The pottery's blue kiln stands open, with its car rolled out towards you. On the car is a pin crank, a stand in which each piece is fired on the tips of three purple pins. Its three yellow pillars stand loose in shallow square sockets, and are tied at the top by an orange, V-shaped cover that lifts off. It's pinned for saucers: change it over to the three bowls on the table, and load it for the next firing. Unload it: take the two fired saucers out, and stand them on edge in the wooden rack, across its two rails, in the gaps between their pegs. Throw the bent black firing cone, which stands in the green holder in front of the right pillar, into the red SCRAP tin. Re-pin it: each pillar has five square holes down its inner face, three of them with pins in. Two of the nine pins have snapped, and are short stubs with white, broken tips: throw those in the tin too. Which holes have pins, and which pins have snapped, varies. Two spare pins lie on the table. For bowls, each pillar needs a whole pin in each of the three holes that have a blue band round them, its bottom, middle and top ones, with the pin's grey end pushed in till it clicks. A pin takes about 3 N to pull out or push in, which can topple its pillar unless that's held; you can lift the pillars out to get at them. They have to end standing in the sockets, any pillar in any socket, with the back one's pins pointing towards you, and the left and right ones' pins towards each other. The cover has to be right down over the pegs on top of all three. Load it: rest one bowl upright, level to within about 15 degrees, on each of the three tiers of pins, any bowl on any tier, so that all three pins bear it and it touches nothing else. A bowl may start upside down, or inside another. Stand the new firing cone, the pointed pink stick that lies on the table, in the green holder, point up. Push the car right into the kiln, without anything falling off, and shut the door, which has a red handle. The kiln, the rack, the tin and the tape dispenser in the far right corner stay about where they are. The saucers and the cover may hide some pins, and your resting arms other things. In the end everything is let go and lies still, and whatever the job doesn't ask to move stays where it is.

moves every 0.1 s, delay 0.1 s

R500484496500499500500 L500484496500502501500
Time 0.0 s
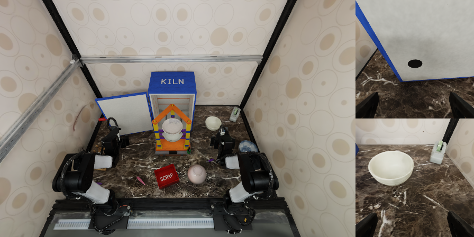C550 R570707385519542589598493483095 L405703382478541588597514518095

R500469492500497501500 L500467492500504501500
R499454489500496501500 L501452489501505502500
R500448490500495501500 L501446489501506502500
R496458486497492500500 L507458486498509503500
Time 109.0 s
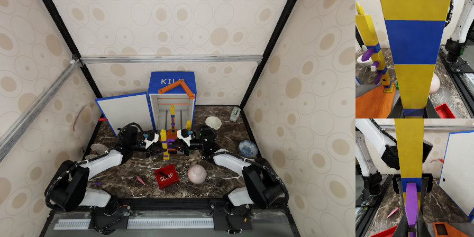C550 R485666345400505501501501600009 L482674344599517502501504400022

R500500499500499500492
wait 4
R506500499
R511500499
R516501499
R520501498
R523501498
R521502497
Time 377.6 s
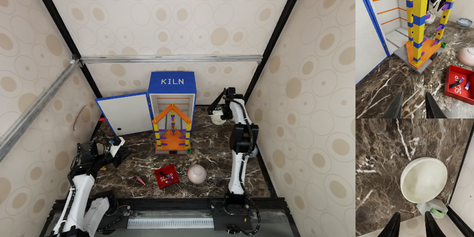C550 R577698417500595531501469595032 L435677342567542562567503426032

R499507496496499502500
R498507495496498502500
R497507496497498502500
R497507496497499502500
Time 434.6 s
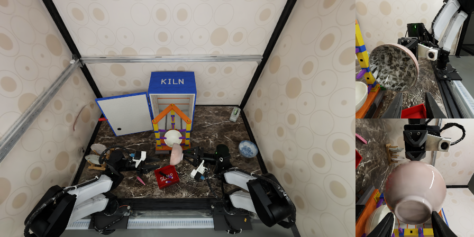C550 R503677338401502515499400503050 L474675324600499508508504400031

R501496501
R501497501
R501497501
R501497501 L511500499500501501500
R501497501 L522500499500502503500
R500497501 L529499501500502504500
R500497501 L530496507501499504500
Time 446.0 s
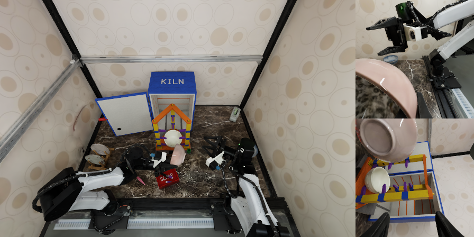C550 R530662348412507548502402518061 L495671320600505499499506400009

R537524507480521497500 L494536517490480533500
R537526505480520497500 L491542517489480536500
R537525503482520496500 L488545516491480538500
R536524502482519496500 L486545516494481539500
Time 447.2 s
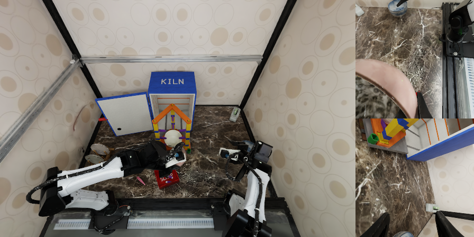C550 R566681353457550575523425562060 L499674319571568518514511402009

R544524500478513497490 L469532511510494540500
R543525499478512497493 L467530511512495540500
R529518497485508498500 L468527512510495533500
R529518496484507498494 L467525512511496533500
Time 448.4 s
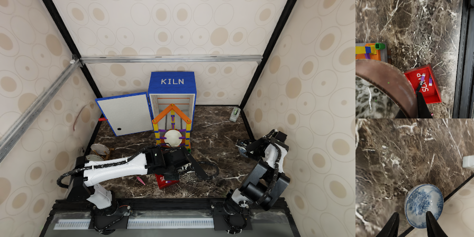C550 R597698355478584550542462582035 L498680318529591530497532405009

R516511494489506501500 L468512528510497523500
R506507492493504501500 L468511532509496521500
R501503493496502501500 L469510534508496519500
R501503495497502502500 L470510534508495518500
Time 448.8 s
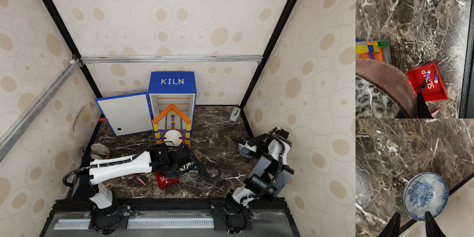C550 R603701354482589541547471583032 L498681321523592532492535407009

R500502496498502502500 L470511529507496518500
R500502497 L472510526506496517500
R500502497 L473510524506496516500
R500502497 L473510523506495516500
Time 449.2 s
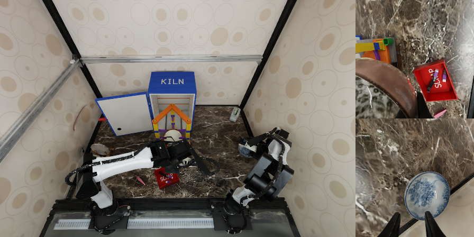C550 R603701354482590540547472583032 L497681328521592534492536407009

R500502497 L474511522506495515500
R500502497 L475511523505495515500
R500502497 L475510520505495515500
R500502498 L475510517505495515500
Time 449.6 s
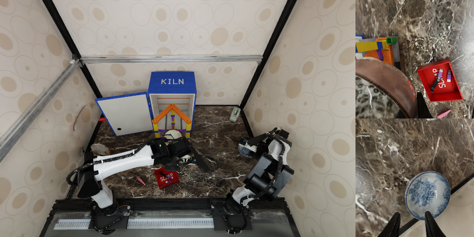C550 R603701354482590540548472583032 L497681330520592535491537407009

L475510514505496515500
L475510513504496515500
L475510513504495515500
L475511512504495515500
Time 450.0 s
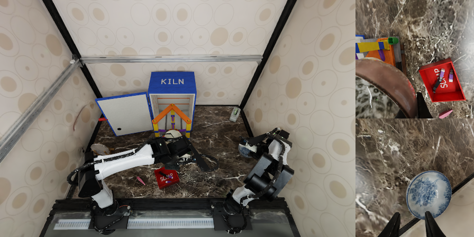C550 R603701353482590540549473583032 L497681331520591535491537408009

L474511512504495515500
L473512512504495515500
L473512512504495515500
L473512512504494515500
L473512512504494515500
L473512512504494515500
L473512512504494515500
L473512512504494515500
L473512512504495515500
L473512512504494515500
L473512512504494515500
L473512512504494515500
L473512512504495515500
L473512512504495515500
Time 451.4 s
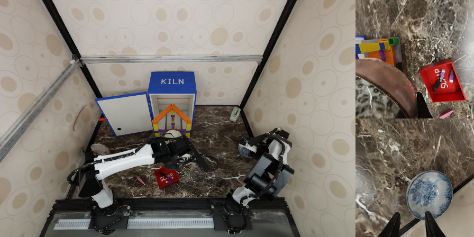C550 R603702353482590539549474583032 L497681332520591535491538408009

L474511511504495514500
L474509509504495514500
L475509509504495514500
L475509509504495514500
L475509509504496514500
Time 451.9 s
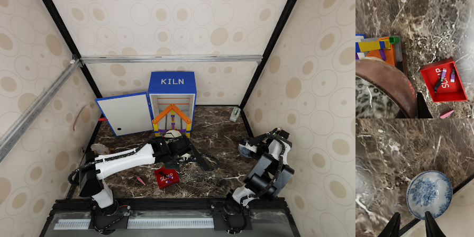C550 R603702353482590539549474583032 L497681332519591536491538408009

L475509508504496513500
L475508508504496513500
L475508508504495513500
L475508508504495513500
L475508508504496513500
L475508508504496513500
L476508508504496513500
L476508508504496513500
L475508508504496513500
L476508508504496513500
L476508508504495513500
L476508508504495513500
L476508508504496513500
L476508508504496513500
L476508508504496513500
L476508508504496513500
L476508508504496513500
L477508507503496512500
L481507506502497510500
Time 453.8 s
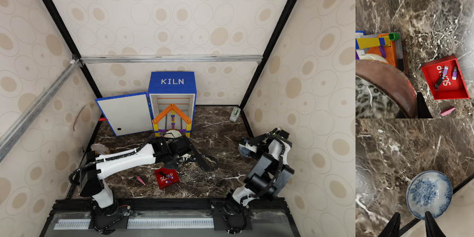C550 R603702353482590539549474583032 L495682333515592537490539408009

L486504504502497507500
L490503503502498505500
L491502503502498504500
L492502502501498504500
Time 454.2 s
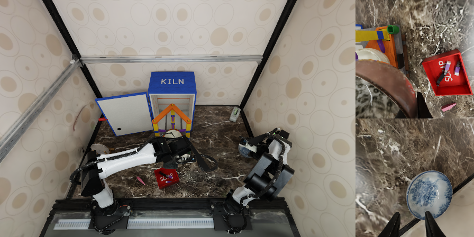C550 R603702353482590539549474583032 L493683334511592538490539408009

L492502502501498504500
L492502502501499504500
L492502502501499504500
L493502502501499504500
L493502502502498504500
L493502502502498504500
L493501502502498503500
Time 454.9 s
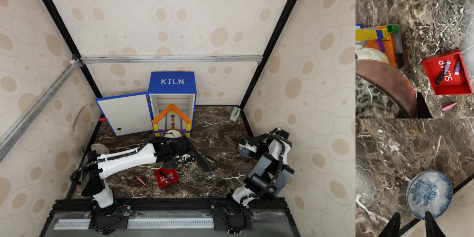C550 R603702353482590539549474583032 L493683334510592538490539408009

L493501502501499503500
L493501502501499503500
R500509500 L493501509501498503500
R501518500 L493501517502498503500
R501526501 L493501523502498503500
R500531500 L496499526502499503500
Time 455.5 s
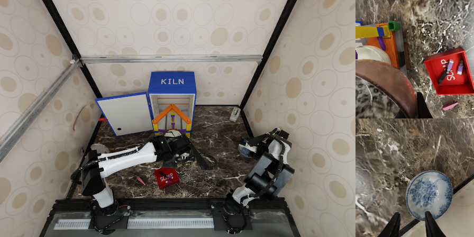C550 R604703353481590539549474583032 L491684336508592538491539408009

R500528503 L498497526502500502500
R500524505 L500497526503501501500
R499521508 L499497525
R498520508 L499498524
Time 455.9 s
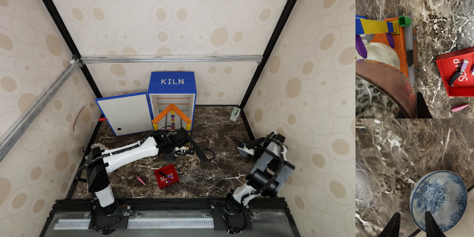C550 R604711353481590539550475583032 L491684344506592539492540409009

R497520508 L500497525
R495520509 L501497524502501501500
R494520508 L502498523
R494520508 L502499522
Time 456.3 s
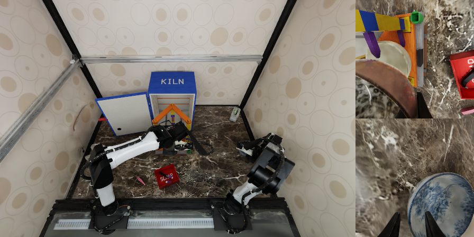C550 R604716356481590539550474583032 L490684352505591540492541409009

R495516505 L501499515
R497511503 L501499514
R498507501 L502498512
R497506500 L502498511
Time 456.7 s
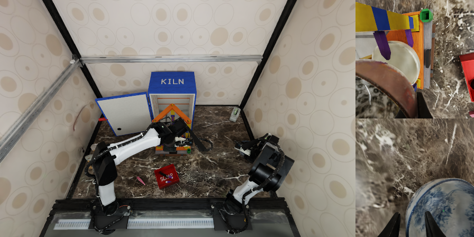C550 R603719357481590540550474583032 L490684357505591541491541409009

R496506499 L501500510
R496506498 L501501509
R496506498 L502500508
R495506498 L503501508
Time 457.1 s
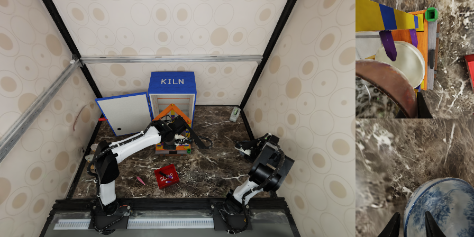C550 R603719358482590541550473582032 L490685360505591541491541409009

R496506498 L502501507
R495506498 L502503506
R495506498 L502505505
R495506498 L502504503
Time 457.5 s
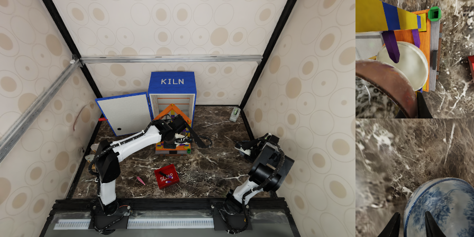C550 R603719358482590541550473582032 L490685362505591541491541409009

R496506498 L502504502
R495506498 L500504500
R496505498 L500505500
R497505499 L500504500
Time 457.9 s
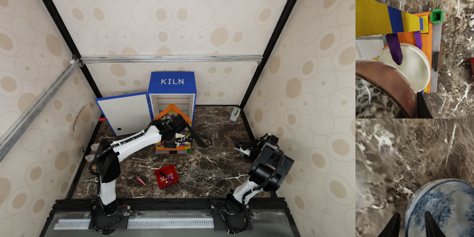C550 R603719358481590540550473582032 L491685362506591542491542410009

R498505498 L500504500
R498504498 L499504500
R497504498 L499504500
R497505498 L499504500
R497504498 L499504500
R497504498 L499504500
R497504498 L499504500
R497505498 L499504499
R497504498 L499504499
R498504498 L499503499
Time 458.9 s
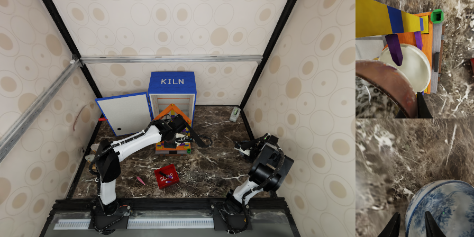C550 R602720358481590540550473583032 L491686363506591542491542410009

R499503499
R499503499
R499503498
R499503498
R499503498
R499503498
R499503499
R500502499
hold
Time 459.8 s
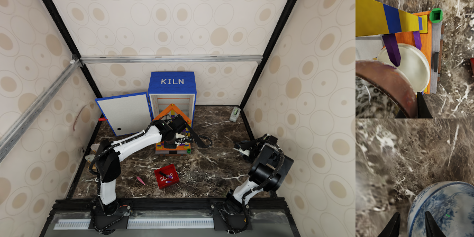C550 R602720357481590540550474583032 L491687363506591541491542410009

hold
hold
R501501499500500499494 L500500499500500501518
R501501499500500499494 L500500499500500501518
R501501499500500499488 L500500499500500501512
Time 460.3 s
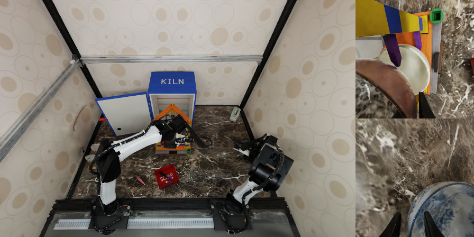C550 R602720357481590540549473583030 L491686363506591541491542410014

R501500500500500499488
R501500500500500499488
R501500500500500499490
R501500500500500499492
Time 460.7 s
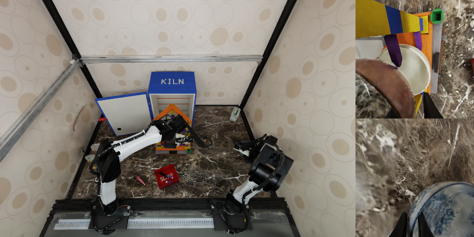C550 R602721357481590540549473583012 L491686363506591542491542410026

R501499500500499499494
R501499501500499499495
R501498501500499499495
R501498501501499499504
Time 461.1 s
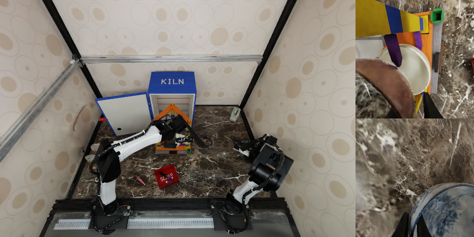C550 R602721357482590540550474583010 L491686363506591542491542410026

hold
hold
hold
R501498501
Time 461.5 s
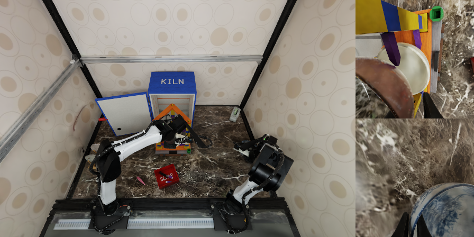C550 R602721357482590540550474583010 L490687363505591541490542410026

hold
hold
hold
hold
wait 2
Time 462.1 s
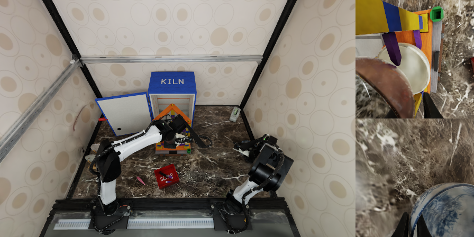C550 R602721357482590539549474583010 L490686363505591541490542410026

hold
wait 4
R500489501 L499493497
R500479501 L499485494
R500472501 L498479491
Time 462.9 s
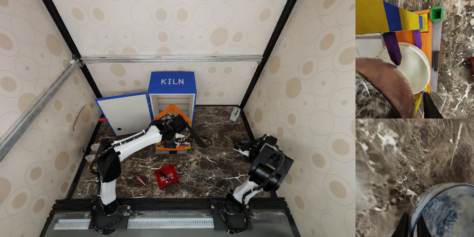C550 R602721357481590539549474583010 L490686363505591541490542410026

R502468503 L498476488
R503473504 L497478482499500499500
R501480502 L497479477
R499486501 L496480474
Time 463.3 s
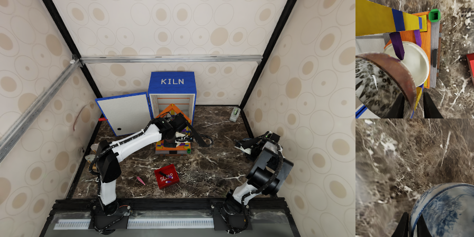C550 R602714357482590540549473583010 L491682361504591541490541409026

R499489500 L497480471
R496487501500500499500 L497484468
R493485501 L495490465
R486483499499499499500 L491496467499500500500
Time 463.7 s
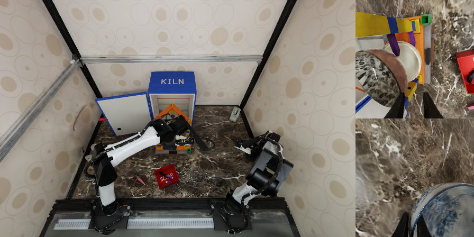C550 R600712356481590538548475584010 L491677354506591541489542410026

R482482496 L489498470499499501500
R474481492497499499500 L485499471499501502500
R467480488496499499500 L482500471499502502500
R461481484495499500500 L474503474498505504500
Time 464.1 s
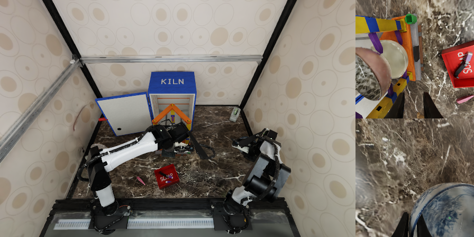C550 R594707355482591538544473585010 L489678345505592539486540409026

R460483481494500501500 L469505478498507505500
R461484480493501501500 L467507480497510507500
R474490484493503501500 L476505485498508505500
R474489484494503501500 L475506487497510506500
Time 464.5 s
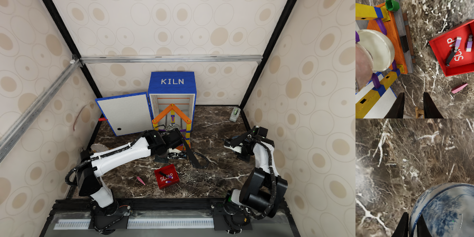C550 R581700351480592535539475589010 L481680339502593537479536409026

R472488483494503500500 L471509486497511506500
R465483483495502499500 L465512483496513508500
R473485487496502499500 L472508487496511505500
R476485487496504499500 L475509488496511505500
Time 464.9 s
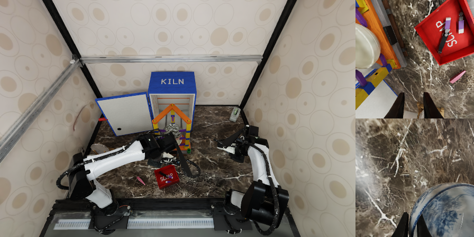C550 R570696347480593530536478591010 L473683335498594535467532411026

R476483488497504499500 L473513486495512506500
R469477489499503498500 L468518482494514507500
R477478493501504498500 L475513486495511505500
R478478494501505498500 L479515486495512504500
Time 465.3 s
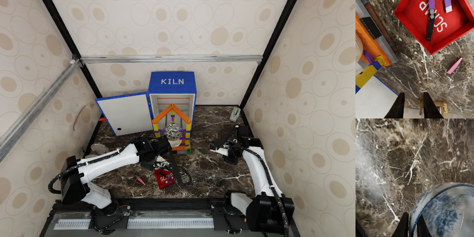C550 R560692342479594526532481593010 L464687332493595532455526414026

R477478493500506498500 L480519484494513504500
R470475492500505497500 L475525481493514506500
R478478495501505498500 L480518484494511504500
R478479496502507498500 L482519484494511503505
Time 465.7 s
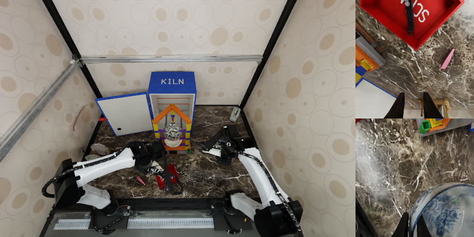C550 R550687338480595525528481594010 L458693329490595528445519419026

R476480496502507498500 L482522483494512503505
R468478496503505498500 L478528480492514505500
R476481500504506500500 L483522484493511503500
R476484503503508499500 L484522484494511503500
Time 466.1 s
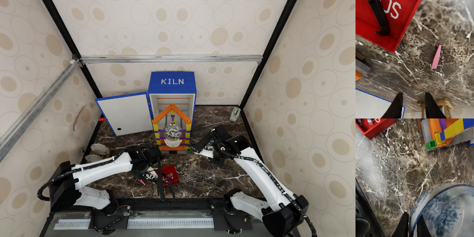C550 R541683335480595525526481595010 L453699326488596525436512424030

R472486503504508499500 L483523483494512503500
R463483504505506499500 L479528479492514504500
R471485506505506501500 L484522483493511503500
R472484508506507501500 L491513488495508501500
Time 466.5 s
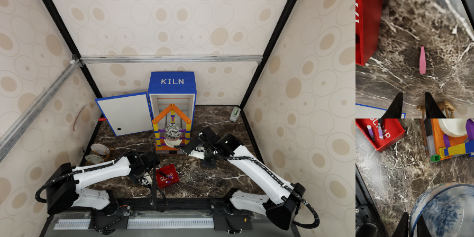C550 R529679331480595524523481595010 L446707321484596521427503432030

R469484508506507502500 L497506493497504499500
R460482507507505502500 L497504493497503499500
R467485508506505502500 L496504492497502499500
R467485509507506503500 L495504492497501499500
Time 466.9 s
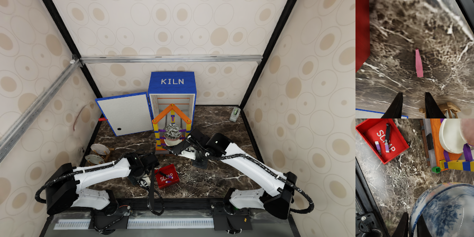C550 R518677330480595525523480595010 L446708321485596521424502435030

R464484510508506504500 L494504492497501499500
R456481508508504505500 L494503492497501500500
R463484510507504505500 L494503491496500500500
R463483511508504505500 L494504491496500500500
